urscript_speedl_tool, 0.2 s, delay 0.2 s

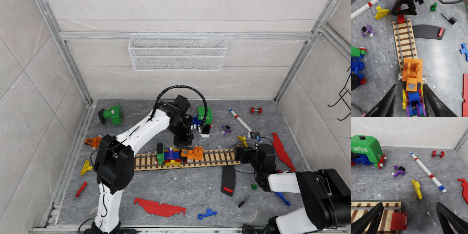R 339 804 492, -4 45 89, 100 -3 7, 94. L 73 729 461, 50 87 -2, -10 4 -99, 47. Camera 888, 1 77 64, 100 -1 0

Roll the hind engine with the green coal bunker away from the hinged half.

speedl(in_tool([0.000, 0.000, 0.000, 0.00, 0.00, 0.00]), a=5) # right
rq_move(0) # right
speedl(in_tool([0.002, -0.002, 0.028, -0.06, -0.01, 0.06]), a=5) # left
rq_move(129) # left
